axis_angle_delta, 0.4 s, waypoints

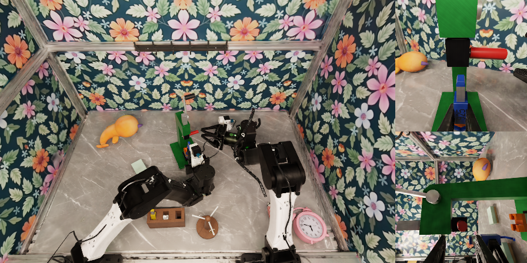R 455 -85 172, 30 95 -2, -2 -1 -100, 34. L 410 -27 113, 93 36 1, 36 -93 0, 13. Camera -125 -60 885, 64 0 -77, -1 -100 -1

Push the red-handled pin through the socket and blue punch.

right position: 0.2 0.9 0.0; rotation: 0.40 -0.82 -0.41 1.2; gripper: 3.5
left position: 0.0 0.1 -0.1; rotation: 0.83 0.55 0.01 0.3; gripper: 0.0
